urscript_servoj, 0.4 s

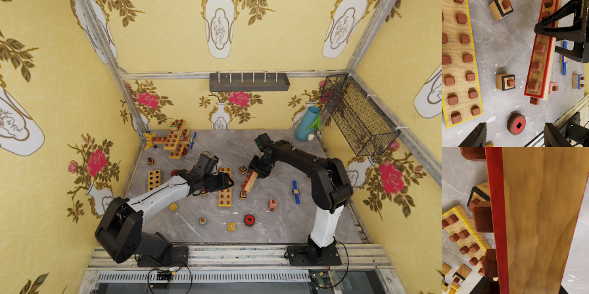R joints 24 110 82 -49 -16 56, 352 -94 92, 9 34 -94, -48 -81 -34, 43. L joints -37 79 52 -24 21 -42, 257 42 153, 26 -63 -73, -12 -77 62, 51. Camera -141 58 882, 65 1 -76, 0 -100 -2
servoj([0.4250, 1.9142, 1.4336, -0.8542, -0.2839, 0.9861]) # right
rq_move(132) # right
servoj([-0.6419, 1.3852, 0.9068, -0.4103, 0.3585, -0.7393]) # left
rq_move(109) # left

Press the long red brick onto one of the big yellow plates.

servoj([0.4897, 1.7806, 1.3358, -0.6884, -0.3843, 0.9162]) # right
rq_move(254) # right
servoj([-0.5684, 1.3790, 0.9538, -0.4341, 0.6151, -0.7139]) # left
rq_move(111) # left
